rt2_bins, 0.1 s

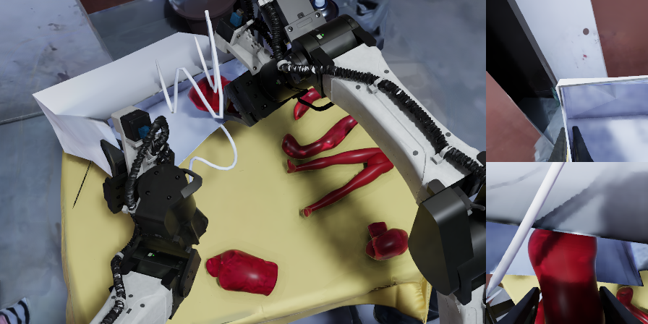R 440 -3 214, 28 61 -74, 60 -71 -37, 59. L 391 193 256, 85 53 -5, 47 -80 -37, 6. Camera 9 -10 861, 45 3 -89, -19 -97 -12

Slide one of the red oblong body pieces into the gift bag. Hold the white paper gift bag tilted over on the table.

0 130 130 126 128 128 128 205 128 128 128 128 128 128 254
